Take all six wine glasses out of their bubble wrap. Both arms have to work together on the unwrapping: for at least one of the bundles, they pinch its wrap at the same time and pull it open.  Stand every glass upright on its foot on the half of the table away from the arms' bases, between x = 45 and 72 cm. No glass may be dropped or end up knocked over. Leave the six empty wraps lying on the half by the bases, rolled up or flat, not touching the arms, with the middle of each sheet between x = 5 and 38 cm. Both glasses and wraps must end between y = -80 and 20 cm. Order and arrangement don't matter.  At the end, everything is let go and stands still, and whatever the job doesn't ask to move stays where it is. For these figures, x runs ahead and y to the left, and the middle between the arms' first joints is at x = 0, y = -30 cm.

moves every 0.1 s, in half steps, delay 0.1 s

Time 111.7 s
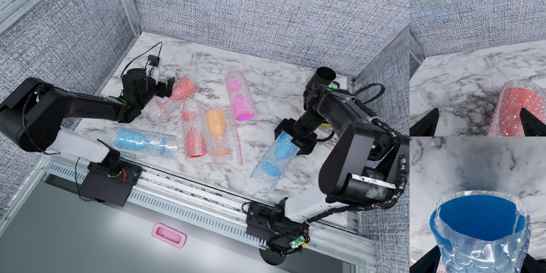C563 R577661321491599490574500433086 L460642391529529591593514466093

R498522492 L540468475500496494500
R496526495 L534472474500492494500
R499528496 L536480467499492496500
R499530496 L552482452499494496500
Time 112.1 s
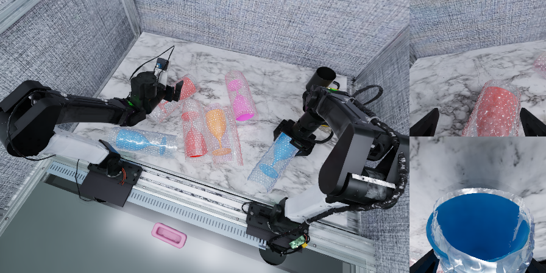C563 R576662320490599490574501433086 L469639385532530590592512463093

R501528497 L536480467501494496500
R504528499 L528482468500492494495
R504526499 L530486463500490494495
R504526499 L546486447500494494500
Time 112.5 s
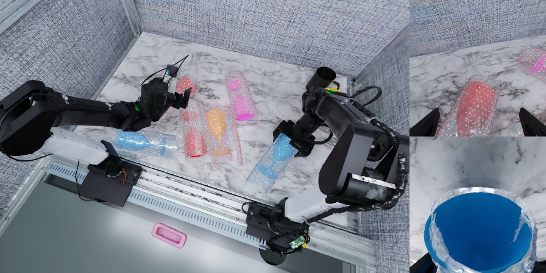C563 R575663320489599490574501433086 L478640377534531589591512460090

R504526499 L535484464503494495500
R502526499 L527490466501492496492
R502526499 L527498460499490498492
R504526499 L540502443499494498500
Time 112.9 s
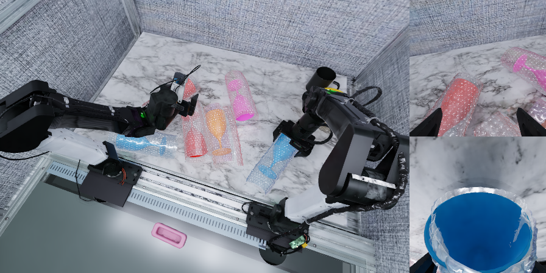C563 R575663320489599490574501433086 L485639368537530588590511458084

R504526499 L530498461499494498500
R504526499497498497514 L524498463499492498493
R504526499497498497507 L526498458499492498493
R502524499 L540498441499496498500
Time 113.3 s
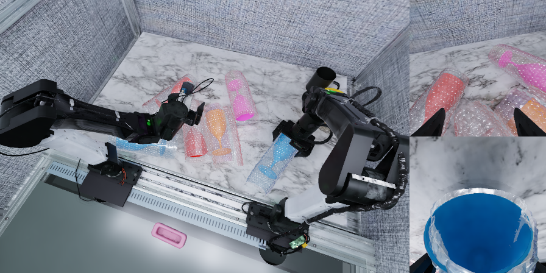C563 R576663321490599491574502433090 L492640359540531586589510456077

R500520494 L528500457
R499520492493498498500 L523498461500492500492
R499520490493498498500 L525496454500494500492
R499518490493498498500 L537496438500496500500
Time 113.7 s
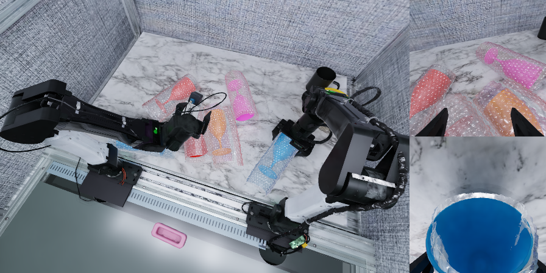C563 R576664322490599492574502433092 L499640350543532585587510452070

R499518490493498498500 L523496455
R499510490493498498500 L518498458500494500492
R501502491493498498500 L518496452500494500492
R502494493493498498500 L528494438500498500500
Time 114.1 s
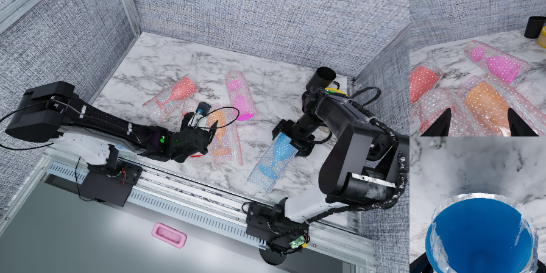C563 R576664322490599492574502433092 L505640340546532583586508449062

R502492493493498498500 L520494452
R503480495495498497500 L515496455501496502493
R504472494495498497500 L513496450501496502493
R505462496 L523494434501498502500
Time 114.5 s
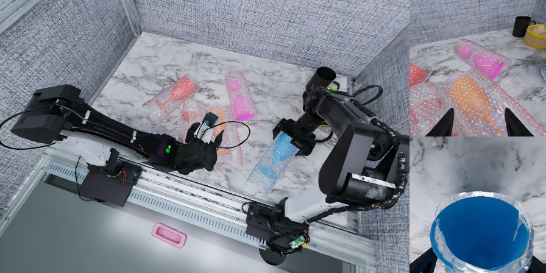C563 R576662322490599492574502433092 L511639330549533580584506446056

R505470496 L513494450
R504464494 L508498453503496503500
R505460490 L507500449503496503500
R506450494497498497500 L515500434505498503500
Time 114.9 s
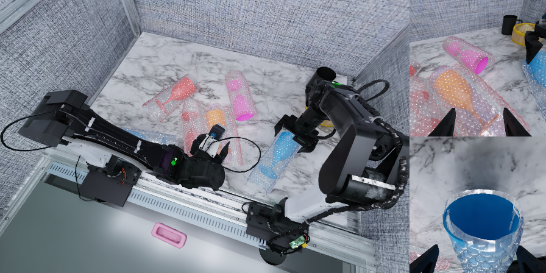C563 R576657323490599491574501433092 L516638319553535578582504443054

R506460494 L509498449
R508452491500498494500 L508502453505498503500
R508444491501498491500 L510506453505498503500
R509430495505498490500 L520508437506500500500
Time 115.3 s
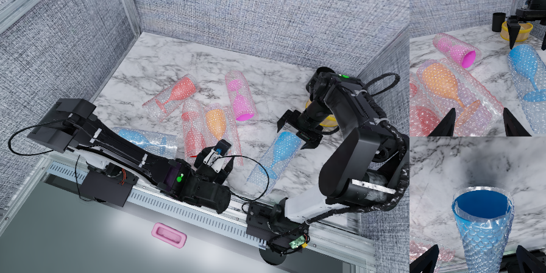C563 R577651324491599492574502433092 L520639308556536575579503439054

R509444495503498491500 L512506452506500500500
R528450502505500488500 L514516458506498500500
R547456510506504487500 L521524462504496501500
R564452522510504484500 L534532449504498501500
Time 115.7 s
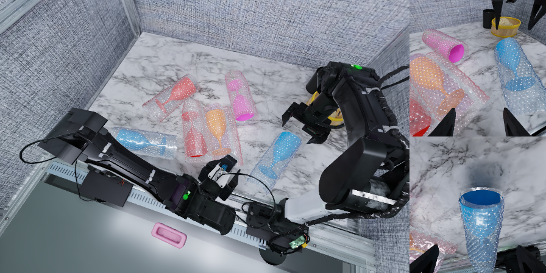C563 R579642326495600498574502433092 L524642298559537572577502436054

R554466516506502487500 L521524462
R554470516504500486500 L519530469504498501500
R557474520504500486500 L525538473503496501500
R568464529508502485500 L539550464502496499500
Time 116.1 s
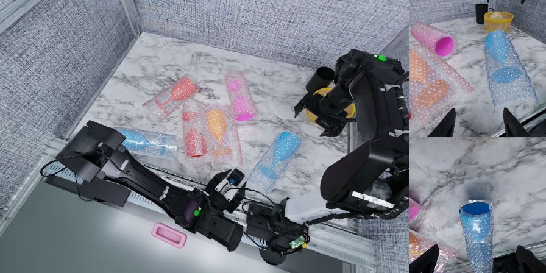C563 R587634330501600506571504430092 L529647290560538571576501435054

R555474522505502488500 L526542475
R555474522504500486500 L508524487
R558474523506500486500
R571466532510502484500 L499496503
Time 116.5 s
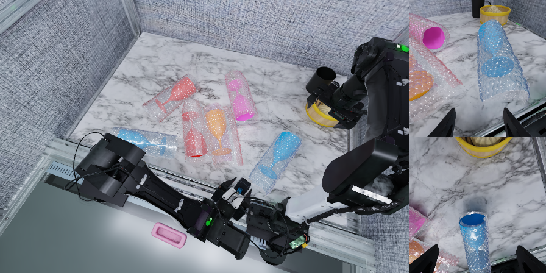C563 R595627334507599513570504428092 L533654286559539571576500435054

R558478523506502487500 L499496503
R559478525506502486500 L497496503
R562476528508500485500 L497498503
R575466537511502482500 L496500506505498503500
